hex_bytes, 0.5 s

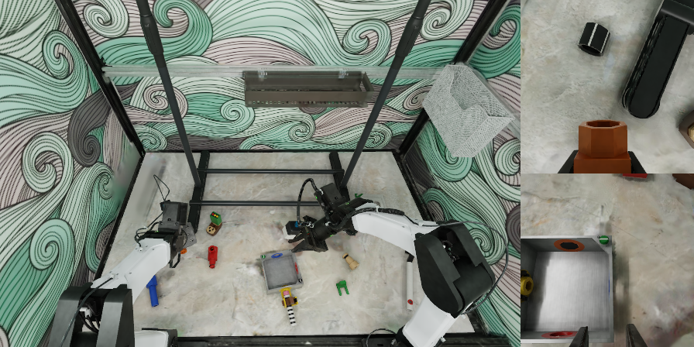R 111 757 329, -69 71 -13, -19 0 98, 25. L -253 776 363, -19 86 47, 91 -2 41, 31. Camera 844, 1 78 63, 100 -1 0

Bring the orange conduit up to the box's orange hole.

800800800800800800BDB82CB466B46B1823A34FFF
